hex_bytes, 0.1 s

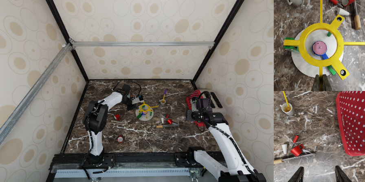R 371 696 364, 6 85 53, 100 0 -10, 51. L 13 790 470, 65 76 0, 10 -9 -99, 5. Camera 885, 1 77 63, 100 -1 0

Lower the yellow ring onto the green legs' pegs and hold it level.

80080080080080080074F7FC7EA815800800800FFF
